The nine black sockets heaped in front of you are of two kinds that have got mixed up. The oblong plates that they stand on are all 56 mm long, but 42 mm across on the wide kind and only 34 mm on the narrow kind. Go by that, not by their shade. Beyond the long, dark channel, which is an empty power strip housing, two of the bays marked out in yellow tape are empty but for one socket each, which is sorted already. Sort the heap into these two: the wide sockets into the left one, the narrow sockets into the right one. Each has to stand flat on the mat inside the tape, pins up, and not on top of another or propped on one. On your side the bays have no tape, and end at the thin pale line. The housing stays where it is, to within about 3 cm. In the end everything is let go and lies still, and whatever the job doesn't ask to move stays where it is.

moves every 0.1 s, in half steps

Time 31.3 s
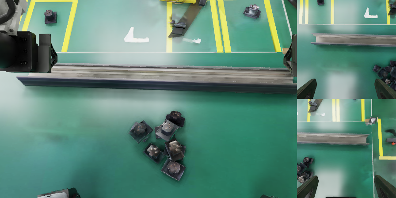C563 R570598321500588548600501497092 L435598331503588548600500495092

L515510492504506500500
L530520483506510497500
L542532474510516497500
L553534469516522494500
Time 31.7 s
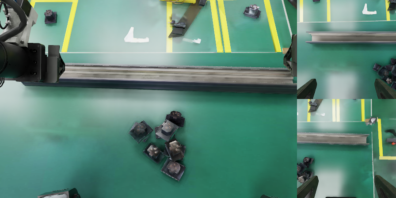C563 R570598321500588548600501497092 L438604328505587549600499491092

L557542464517526492500
L559548464517530490500
L561548464517534490500
L563548466517536490500
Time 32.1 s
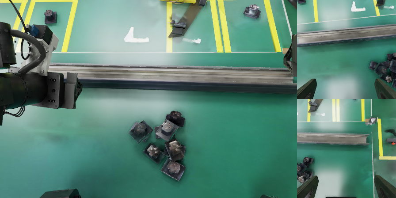C563 R570598321500588548600501497092 L446614323514583554598497479092

L565548465517538490488
L565548465517540490488
L563548466519542490481
L563548466521542490487
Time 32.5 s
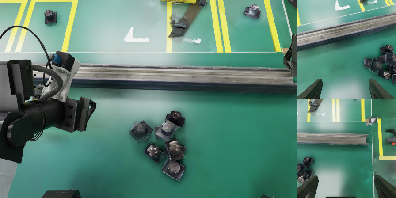C563 R570598321500588548600501497092 L454625317527577557593495463071

L565548463521542490484
L567546463519542490490
L565546463519542490492
L563548466519540490500
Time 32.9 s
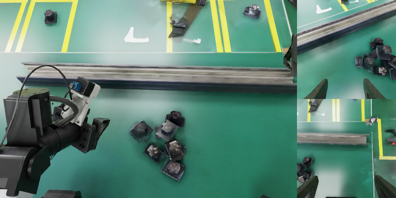C563 R570598321500588548600501497092 L463634312541570559584496446057

L563548466517536488500
L561550466513534487500
L544528476509524489500
L538526482507518493500
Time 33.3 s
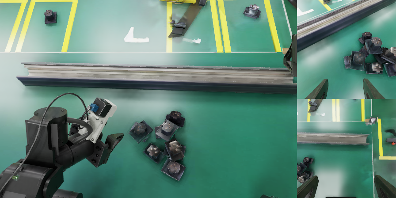C563 R570598321500588548600501497092 L471643307552564556575496434056

L537522488511516493500
L531530489510514495500
L517522492506506497500
L514516499504504500500
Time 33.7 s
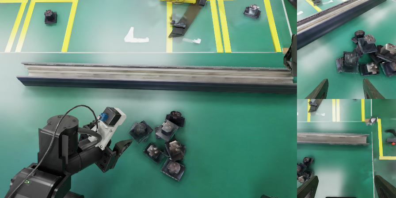C563 R570598321500588548600501497092 L475648306558561554570497429056

L514510503506504499500
L514512503504504500500
L512516501
L510514501502504500500
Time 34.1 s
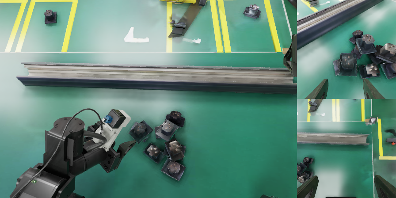C563 R570598321500588548600501497092 L478651306559560554569497427056

L508512503
L506502503504504500500
L506492503506504499500
L506490503506504499500
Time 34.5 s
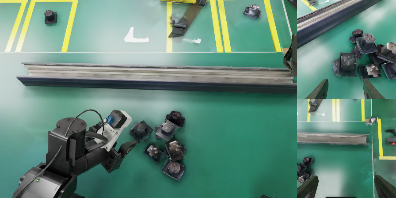C563 R570598321500588548600501497092 L478652306559560554568497427056

L504490504506504499500
L504492502506504499500
L504492502506504499500
L504492502504504500500
L504492502506504499500
L504492502506504499500
L504492502506504499500
L504492502504504500500
L504492502504504500500
L504492502
L506492501
L506492501
L519496506506504497500
L531500513506504495500
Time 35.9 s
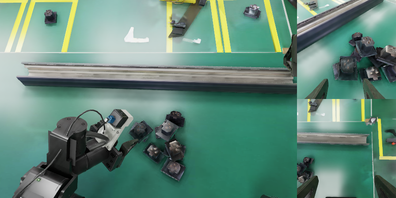C563 R570598321500588548600501497092 L480650307561557555567500425056

L536514517
L530528519498498498500
L524528520
L516526515496494500500
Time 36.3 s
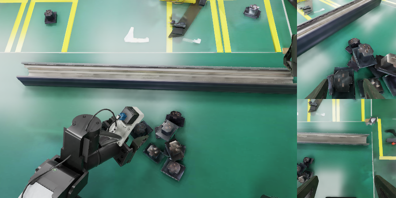C563 R570598321500588548600501497092 L486653310564555554565499424056

L511518511496494500500
L507512509
L501504508498496500460
L497500506500496500460
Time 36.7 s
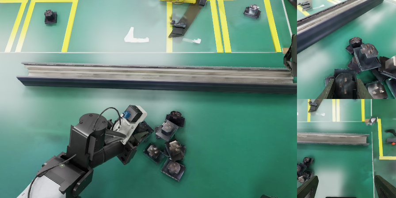C563 R570598321500588548600501497092 L487656312563557554566498425032

L496496504500498500465
L498496504500498500471
L498498504500498500471
L498496504500498500471
L503472510506498497490
L506446518510498495490
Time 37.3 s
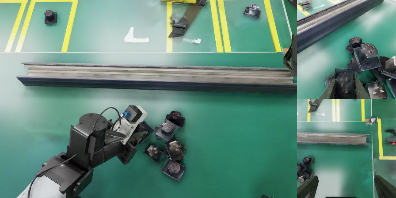C563 R570598321500588548600501497092 L487656311562557553566498425030

L506432516510498497490
L508414517510498495490
L508396519513498493490
L506388519513498493490
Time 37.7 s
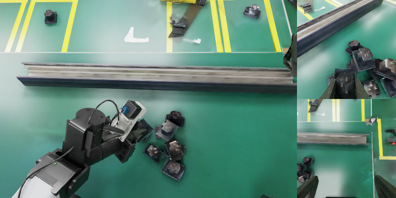C563 R570598321500588548600501497092 L487649311562558553566497425030

L506398518513498493490
L506408516513498493490
L503438512510498495490
L503460510506498497490
